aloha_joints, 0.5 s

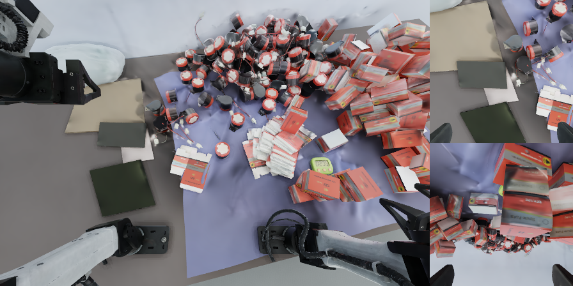R joints -93 85 67 -88 -42 58, 101 -430 177, 68 17 -71, -34 93 -10, 88. L joints 13 76 98 -83 6 11, 278 274 317, 50 0 -87, 0 -100 0, 94. Camera 58 -3 561, 41 0 -91, 0 -100 0
[0.219, 1.333, 1.715, -1.443, 0.111, 0.192, 1.00, -1.629, 1.490, 1.176, -1.543, -0.728, 1.014, 0.94]

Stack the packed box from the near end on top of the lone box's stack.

[0.219, 1.333, 1.715, -1.443, 0.111, 0.192, 1.00, -1.660, 1.516, 1.213, -1.549, -0.684, 0.987, 0.95]
